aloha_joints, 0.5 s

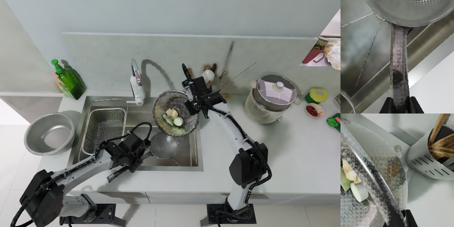R joints 23 107 102 -53 8 -12, 446 -146 431, 54 8 -84, 47 -85 23, 13. L joints -42 81 50 -43 1 2, 211 120 294, 19 -19 -96, -69 -72 0, 22. Camera -91 -20 1217, 52 -2 -85, 0 -100 2
[-0.726, 1.411, 0.866, -0.755, 0.015, 0.038, 0.23, 0.398, 1.868, 1.777, -0.920, 0.145, -0.205, 0.14]

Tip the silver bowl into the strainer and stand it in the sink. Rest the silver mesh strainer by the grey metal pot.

[-0.726, 1.411, 0.866, -0.755, 0.019, 0.038, 0.00, 0.439, 1.805, 1.671, -0.837, 0.212, -0.199, 0.00]
